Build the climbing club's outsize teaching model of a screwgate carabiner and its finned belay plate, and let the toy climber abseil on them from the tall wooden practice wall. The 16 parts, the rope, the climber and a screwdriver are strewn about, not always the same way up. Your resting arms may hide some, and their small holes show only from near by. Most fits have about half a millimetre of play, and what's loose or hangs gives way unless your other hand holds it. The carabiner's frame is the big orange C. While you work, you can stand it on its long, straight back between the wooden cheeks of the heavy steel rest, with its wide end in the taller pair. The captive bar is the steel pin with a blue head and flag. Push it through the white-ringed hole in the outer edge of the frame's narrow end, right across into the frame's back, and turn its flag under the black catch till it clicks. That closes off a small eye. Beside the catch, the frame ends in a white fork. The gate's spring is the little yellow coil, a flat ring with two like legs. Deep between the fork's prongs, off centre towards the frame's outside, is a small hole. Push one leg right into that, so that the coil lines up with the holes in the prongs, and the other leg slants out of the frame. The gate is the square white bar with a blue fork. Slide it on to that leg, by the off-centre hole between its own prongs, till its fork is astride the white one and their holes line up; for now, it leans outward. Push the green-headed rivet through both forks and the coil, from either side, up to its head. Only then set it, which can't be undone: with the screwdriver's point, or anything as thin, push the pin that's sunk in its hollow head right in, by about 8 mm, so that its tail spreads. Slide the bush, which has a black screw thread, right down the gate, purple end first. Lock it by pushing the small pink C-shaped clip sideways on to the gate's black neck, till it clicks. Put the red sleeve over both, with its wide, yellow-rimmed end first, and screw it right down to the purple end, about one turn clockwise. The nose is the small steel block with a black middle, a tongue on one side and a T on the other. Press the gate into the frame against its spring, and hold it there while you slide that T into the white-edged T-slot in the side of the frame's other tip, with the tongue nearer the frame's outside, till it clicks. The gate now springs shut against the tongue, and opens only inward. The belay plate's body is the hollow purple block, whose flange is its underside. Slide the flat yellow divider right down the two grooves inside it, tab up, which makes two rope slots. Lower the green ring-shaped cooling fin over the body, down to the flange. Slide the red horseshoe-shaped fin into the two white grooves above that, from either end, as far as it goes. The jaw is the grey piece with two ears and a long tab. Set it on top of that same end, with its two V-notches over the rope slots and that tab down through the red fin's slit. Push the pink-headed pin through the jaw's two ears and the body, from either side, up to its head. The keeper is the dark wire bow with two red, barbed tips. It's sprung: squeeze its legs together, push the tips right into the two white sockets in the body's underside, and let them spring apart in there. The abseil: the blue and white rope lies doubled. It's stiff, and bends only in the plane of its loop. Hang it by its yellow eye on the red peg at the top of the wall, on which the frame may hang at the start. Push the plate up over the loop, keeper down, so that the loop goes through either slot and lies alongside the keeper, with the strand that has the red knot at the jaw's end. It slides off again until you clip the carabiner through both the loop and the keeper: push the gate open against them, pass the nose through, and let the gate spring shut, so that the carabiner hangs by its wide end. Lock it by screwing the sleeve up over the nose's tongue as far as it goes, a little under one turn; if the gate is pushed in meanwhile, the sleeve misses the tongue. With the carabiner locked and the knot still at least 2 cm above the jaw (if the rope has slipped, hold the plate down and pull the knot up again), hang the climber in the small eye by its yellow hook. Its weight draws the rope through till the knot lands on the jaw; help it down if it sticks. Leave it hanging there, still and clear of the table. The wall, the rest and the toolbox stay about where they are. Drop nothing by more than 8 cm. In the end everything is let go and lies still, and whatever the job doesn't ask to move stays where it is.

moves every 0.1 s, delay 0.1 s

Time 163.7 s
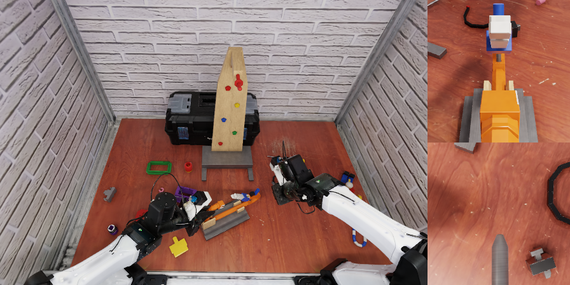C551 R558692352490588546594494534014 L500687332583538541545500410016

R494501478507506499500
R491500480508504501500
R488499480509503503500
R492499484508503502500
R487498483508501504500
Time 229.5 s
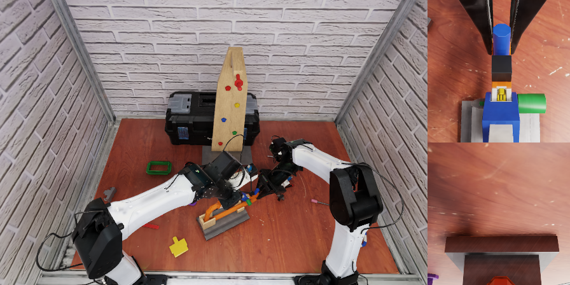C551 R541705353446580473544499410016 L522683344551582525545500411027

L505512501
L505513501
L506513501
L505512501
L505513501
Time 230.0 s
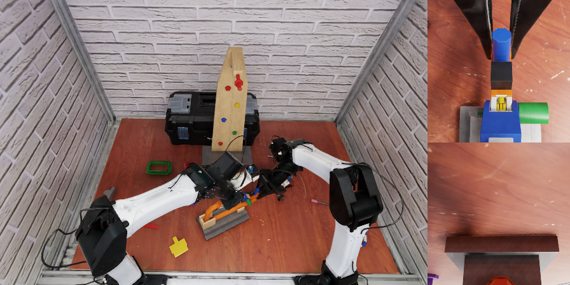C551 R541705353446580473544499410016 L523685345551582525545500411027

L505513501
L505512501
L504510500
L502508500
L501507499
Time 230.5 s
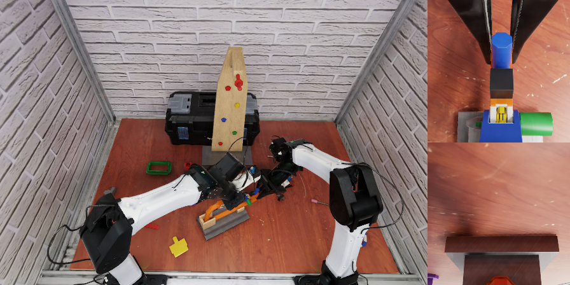C551 R541705353446580473544499410016 L524687345550583525545499411027

L501507499
L501507499
L501505499
L501503499
L500502499
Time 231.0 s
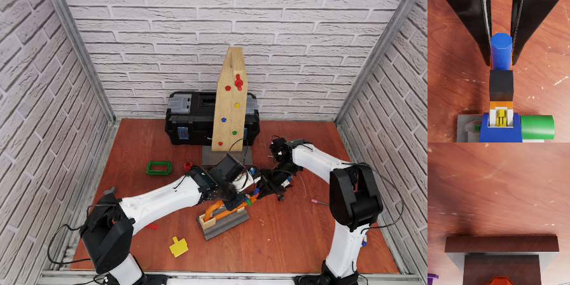C551 R541705353446580473544499410016 L525688345551582526545500411027

L500502499
L499502499
L499502499
L500502499
L500500500
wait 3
L500500500500500500514
L500500500500500500513
L500500500500500500510
hold
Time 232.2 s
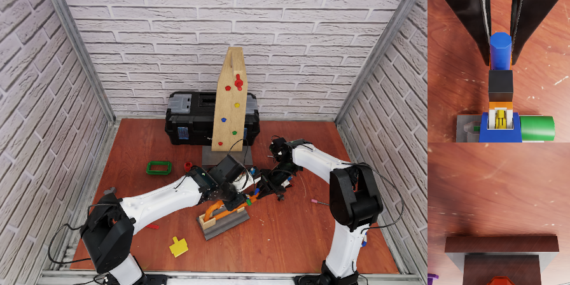C551 R541705353446580473544499410016 L525688345551582526545500411039

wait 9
L490483495
L480467489
L467462489499497500500
L459460492498493499500
L465470497497493499500
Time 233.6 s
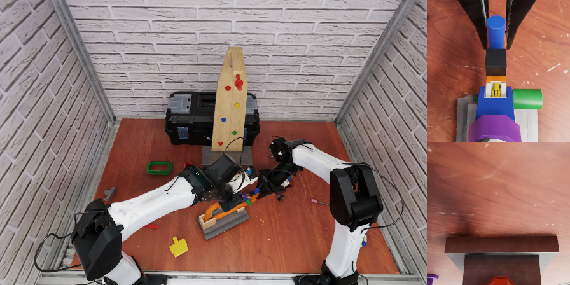C551 R541705353446580473544499410016 L520682343550582526546500411039

L462487502494489501500
L460497504491486501500
L468499503492488501500
L465502501492487500500
L463505499491486500500
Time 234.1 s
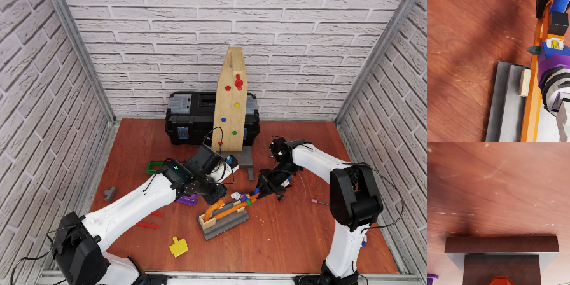C551 R541705353446580473544499410016 L507677346546584530560497420039

L457509500490483500500
L455508502490481500500
L456510501490480500500
L456511500489479499500
L456514501489477499500
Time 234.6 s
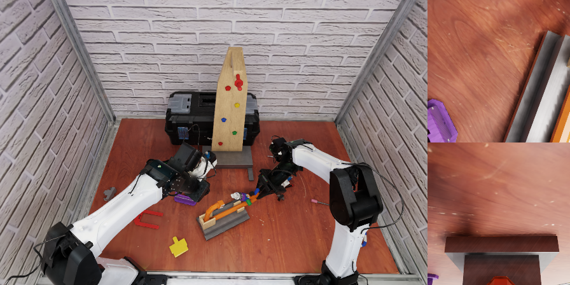C551 R541705353446580473544499410016 L491681349537587533577491436039

L456515501489476499500
L459516503489476500500
L461516504489475500500
L464516507490475500500
L466519508489474501500
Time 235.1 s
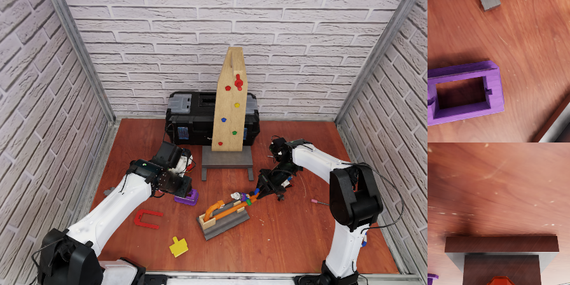C551 R541705353446580473544499410016 L475686353528590533592485464039

L469522510488474502500
L471523511487474502500
L474519512488473501500
L475514514489473501500
L478508515490473501500
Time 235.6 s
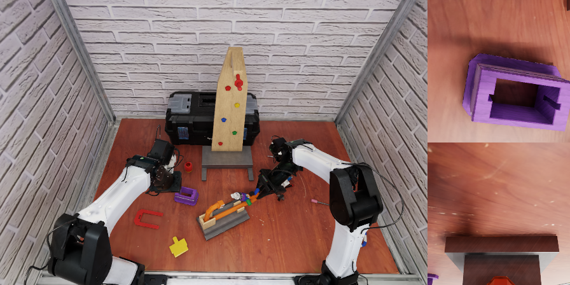C551 R541705353446580473544499410016 L465694358517595527598483497039

L478507514490473501500
L479508511489472501500
L478508508488472501500
L479508506488472501500
L479507504488472501500
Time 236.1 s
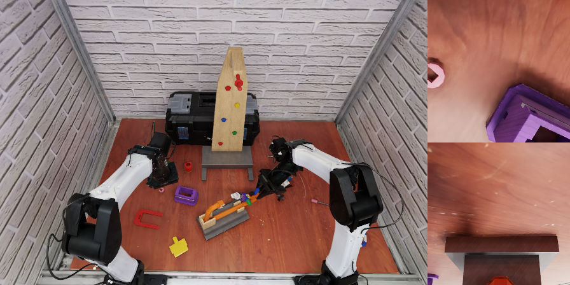C551 R541705353446580473544499410016 L459698364509597521594485530039

L480506502487472501500
L480506501487472501500
L484504498490479502500
L485503495490480502500
L485502493490482502500
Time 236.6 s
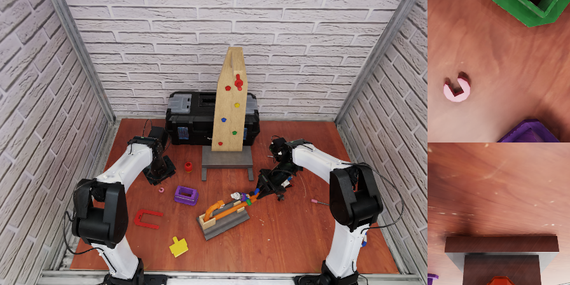C551 R541705353446580473544499410016 L454700369505599514581488557039

L485502495490481502500
L484504495489481502500
L484504494489481502500
L484504494489481502500
L486502492490485502500
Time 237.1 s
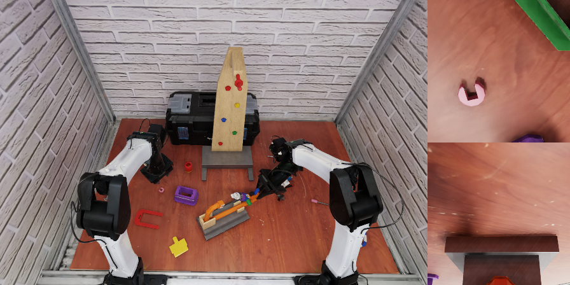C551 R541705353446580473544499410016 L451701370503600507568493573039

L490501491492490502500
L492500490493494502500
L493500490494497502500
L493500491494498502500
L493500492495498502500
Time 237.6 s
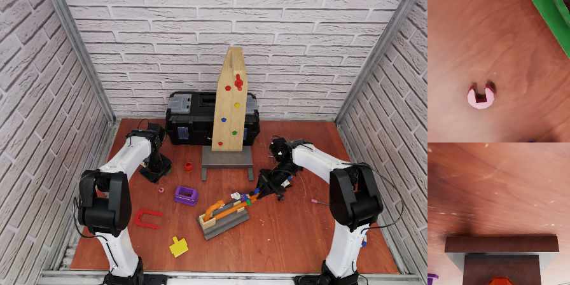C551 R541705353446580473544499410016 L450702370502600504561496579039

L494500493495498502500
L496501494496499502500
L498501497
L499500498
hold
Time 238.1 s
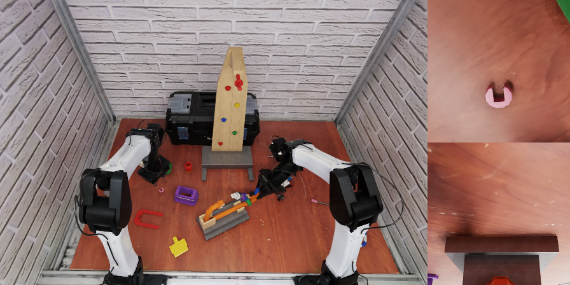C551 R541705353446580473544499410016 L448702368500600499559501580039

hold
hold
hold
L501515501501498500500
L502527501501496500500
L503536501501494499500
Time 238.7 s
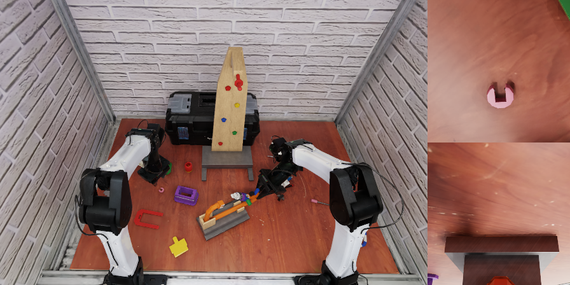C551 R541705353446580473544499410016 L448703368500600499559501581039

L503530501500495499500
L503525504502496499500
L503521505503498499500
L503522502
L503521501
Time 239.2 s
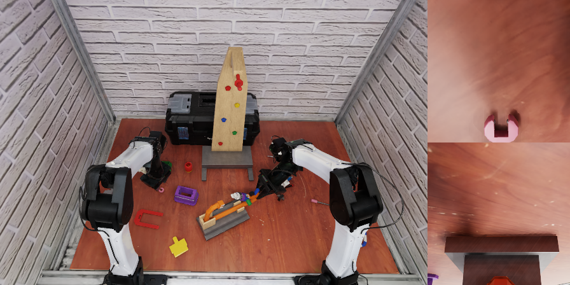C551 R541705353446580473544499410016 L448712368500600499555501584039

L503519500
L503516500
L502515499
L502516499
L502516498
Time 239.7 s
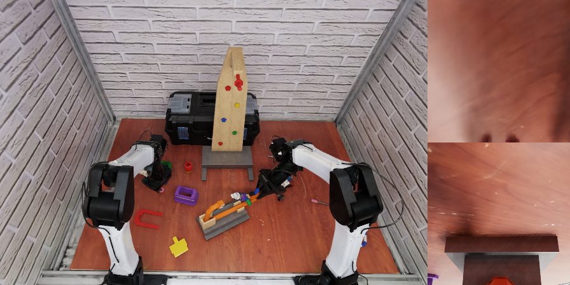C551 R541705353446580473544499410016 L448717368500600500554500584039

L502514498
L502510498
L502508498
L502507497
L502507496
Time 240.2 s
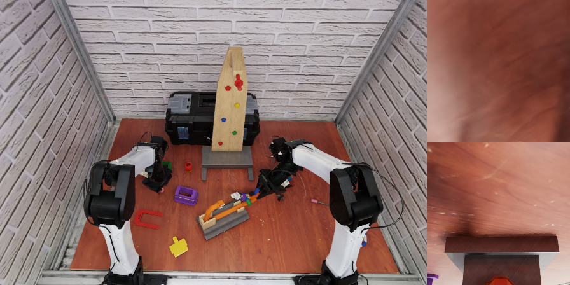C551 R541705353446580473544499410016 L448719369500600501554500584039

L502507496
L502506496
L502503499
hold
hold
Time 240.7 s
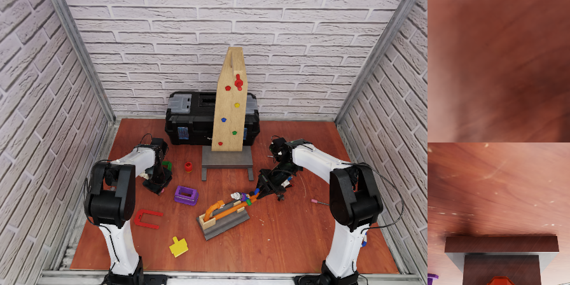C551 R541705353446580473544499410016 L448721368500600500554500584039

hold
L501500499500499500494
L501500499500499500494
L501500499500499500488
L501499499500500500488
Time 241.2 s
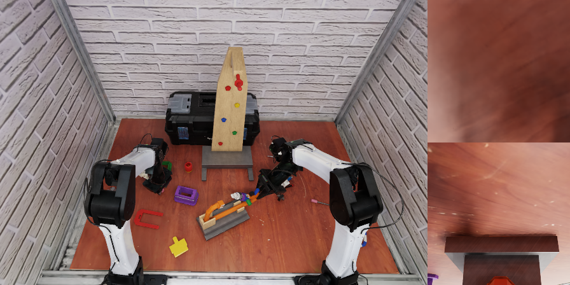C551 R541705353446580473544499410016 L448721368500600500553500585033

L500499500500500500488
L501499500500500500488
L501499500500500500488
L500499500500500500489
L500499500500501500494
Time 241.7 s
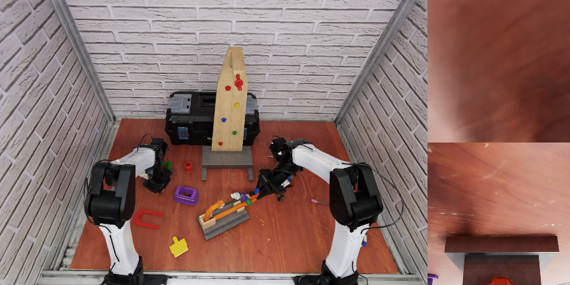C551 R541705353446580473544499410016 L448721368500600500553500585020

L500499500500501500494
L500500500500501500494
L500499500500501500504
hold
L500500500
L501480500
L501461499
L506459499502509499500
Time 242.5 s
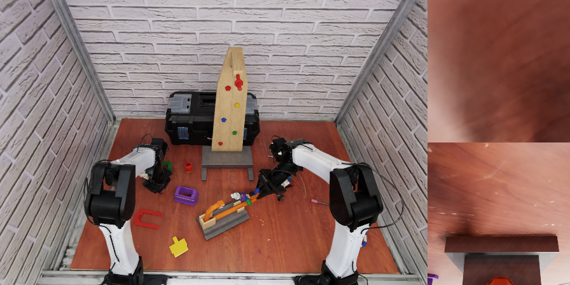C551 R541705353446580473544500410016 L448720367500600499553501585020

L510463500505516498500
L512474496505521498500
L513482496504523498500
L512486496504523498500
L511487496505522499500
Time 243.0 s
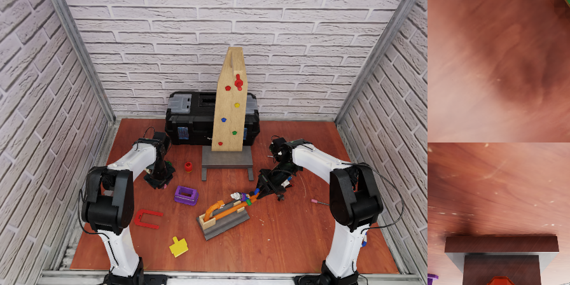C551 R541705353446580473544500410016 L452711367502600502568497573020

L510487496506521499500
L510487498506521499500
L510487501507520498500
L511487502508520498500
L511487502508520498500
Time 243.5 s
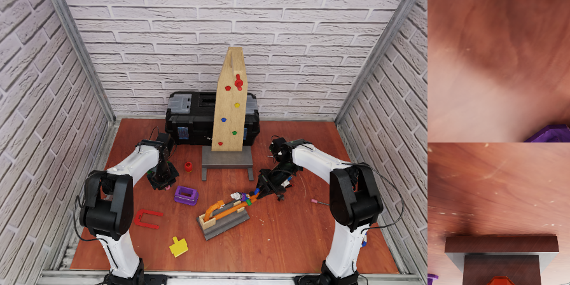C551 R541705353446580473544500410016 L456709365503600504584495554020

L512486502508520498500
L512486504509520498500
L512487503509520498500
L512487503509521498500
L513487503509521498500
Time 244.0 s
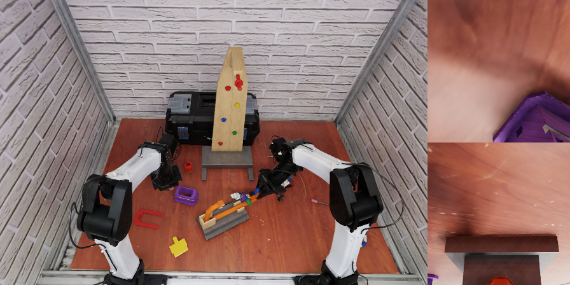C551 R541705353446580473544500410016 L460707363506600507594493532020

L513486504510522498500
L514486503510523498500
L515485503510524498500
L516485503511525498500
L516485503511526498500
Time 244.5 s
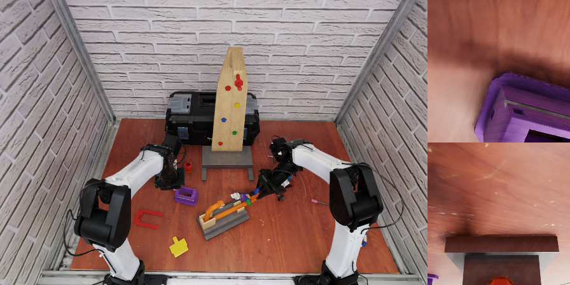C551 R541705353446580473544500410016 L465705362509599511599491506020

L517485503512527498500
L518484504512527498500
L519484504513528499500
L519483504513528499500
L518484503513529498500
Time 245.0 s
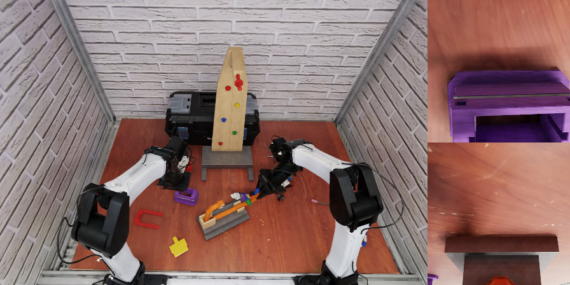C551 R541705353446580473544500410016 L471703360513598515596491473020

L518483503514528498500
L519483503514528498500
L520483504514529498500
L521482505514529498500
L520483504515528498500
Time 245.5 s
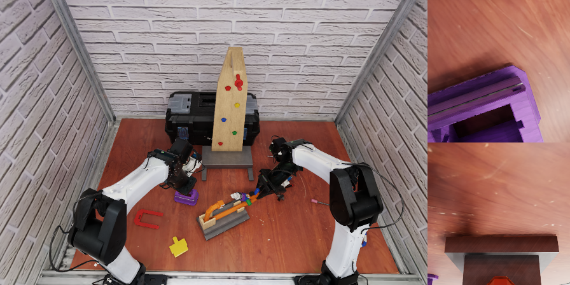C551 R541705353446580473544500410016 L477700359518597518581496442020

L520482503515528498500
L521482503515528498500
L521481505516528498500
L521482504516528498500
L521481504516528498500
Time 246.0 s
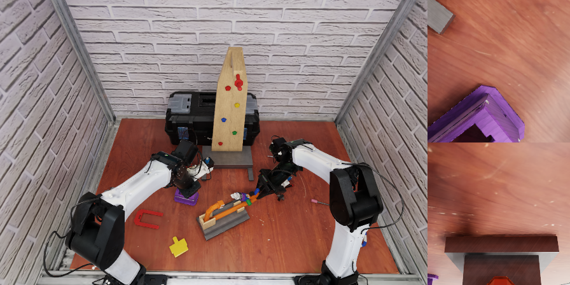C551 R541705353446580473544500410016 L483698357523595522558504419020

L522480504516528498500
L522480504516528498500
L522480503517528497500
L522479504517528497500
L522479503517528497500
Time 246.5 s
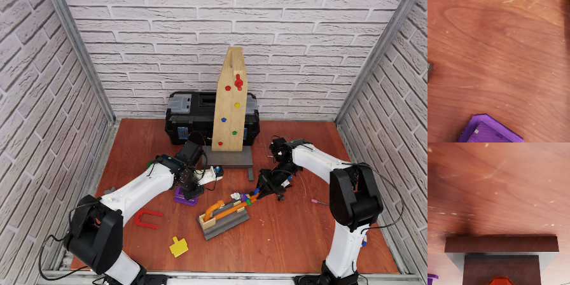C551 R541705353446580473544500410016 L489696356529593524528516405020

L523479503517527497500
L523479503517526497500
L522479503517526497500
L521479503517525497500
L521480503517524496500
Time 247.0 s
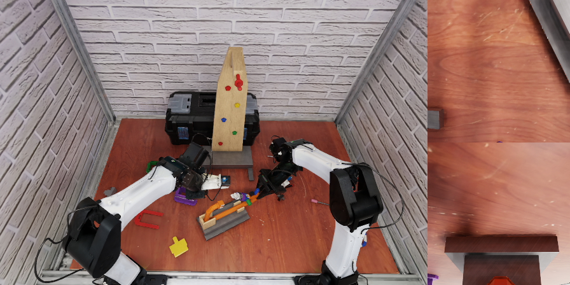C551 R541705353446580473544500410016 L495693355535590526497528404020

L521479503516523496500
L521479502516523496500
L521479502516523496500
L521478503517523496500
L521477503517522496500
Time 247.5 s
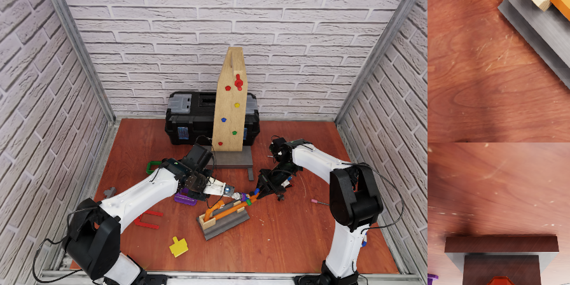C551 R541705353446580473544500410016 L500692354540588527472539412020

L521477502517522495500
L521477502517522495500
L521476502517522495500
L521477502516521495500
L521477501516521495500
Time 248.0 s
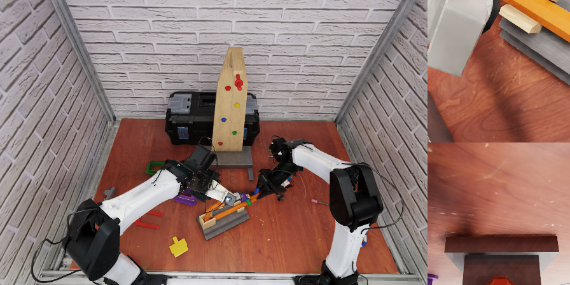C551 R541705353446580473544500410016 L505689353545585527451549428020

L520477502516520495500
L520476502516519495500
L520476502516519495500
L521476502516519495500
L517477504513514494500
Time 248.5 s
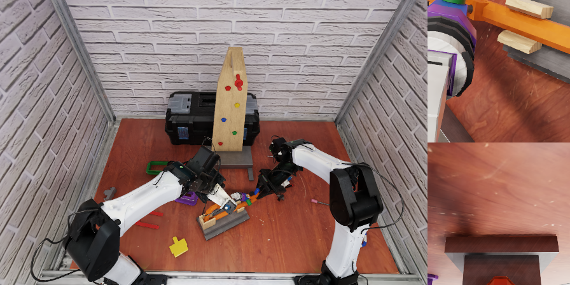C551 R541705353446580473544500410016 L509688351550583526436556447020

L516477503511511493500
L515478501509508493500
L516478499508507493500
L516479497508506493500
L514479498508505493500
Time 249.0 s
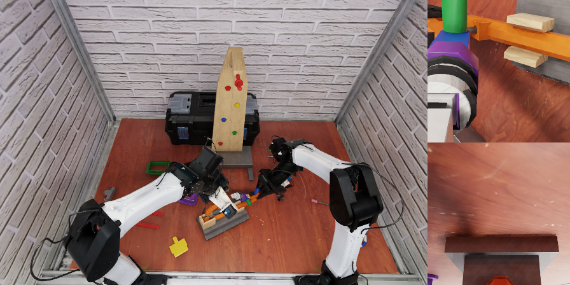C551 R541705353446580473544500410016 L512687350552581526430558458020

L511479500507504493500
L508481503506503493500
L506483504506502494500
L506483504505501494500
L506483504505501494500
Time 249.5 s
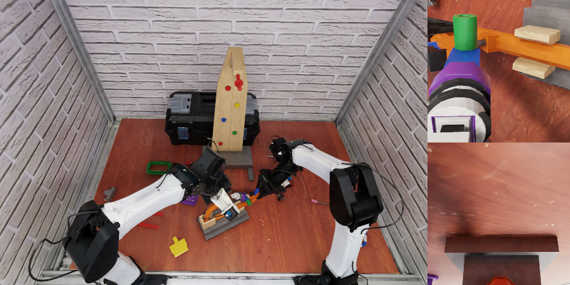C551 R541705353446580473544500410016 L514686349554580526429560462020

L506484504505501494500
L505485503504501494500
L504490502503501496500
L503496501
L501500500
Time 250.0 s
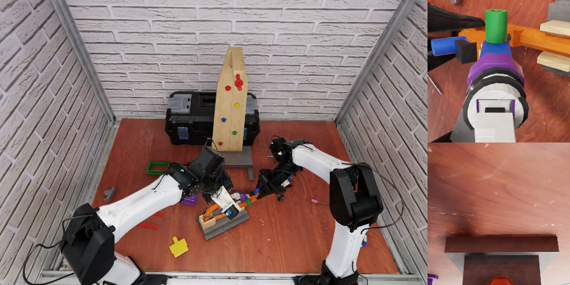C551 R541705353446580473544500410016 L515682350558576529432565465020

hold
L499502499
L499503500
L499502500
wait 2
L501501498
L502501496
L503501494
L503501493
L503500493
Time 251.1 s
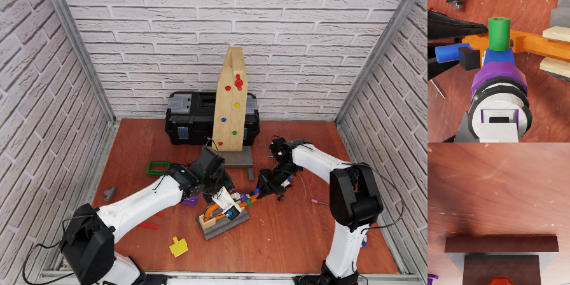C551 R541705353446580473544500410016 L516682348559576528432565467020

L502499494
L501498497501497499500
L499497499501497499500
L498496502501496499500
L499496502501496500500
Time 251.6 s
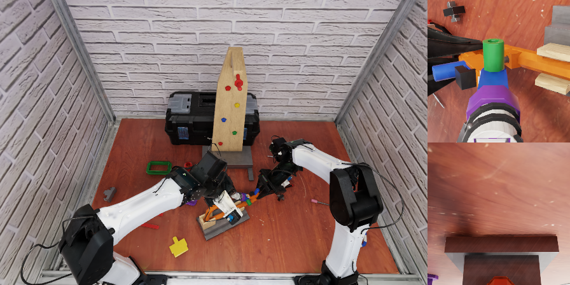C551 R541705353446580473544500410016 L517683346559576527431565467020

L499496502501497500500
L499496502501497500500
L499497502
L499497502
L500498501
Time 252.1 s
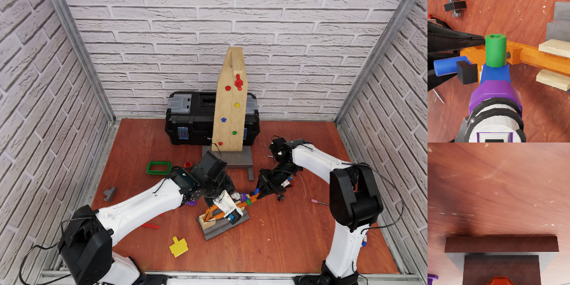C551 R541705353446580473544500410016 L517682346559576528432565466020

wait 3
L501499500
L502499499
L503500499
L503501500
L503502501
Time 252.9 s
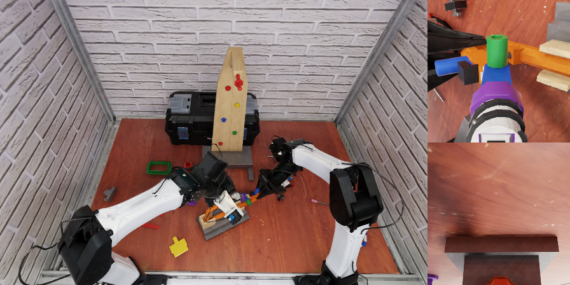C551 R541705353446580473544500410016 L517682346558576529432565466020

L503502502
L503503501
L502503501
L502504500
L503504499
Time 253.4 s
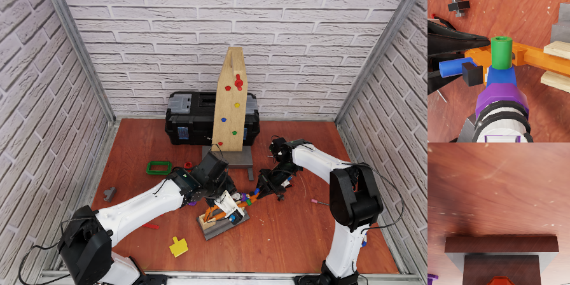C551 R541705353446580473544500410016 L518682346559575529433566466020

L503504497
L503504496
L502504496
L502504495
L503504493
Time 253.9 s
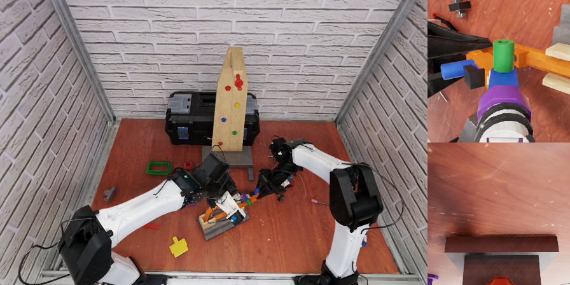C551 R541705353446580473544500410016 L518682346558575530433566466020

L504504492
L504504491
L504503489497501499500
L504503489497501499500
L504503488497502499500
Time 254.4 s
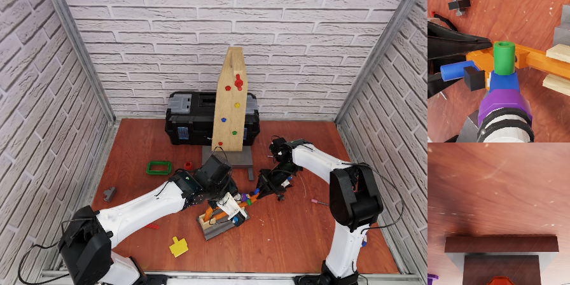C551 R541705353446580473544500410016 L519682345557576532433565466020

L505503486497503499500
L506503485497504499500
L506503485497504499500
L506503485496504498500
L506503485496505498500
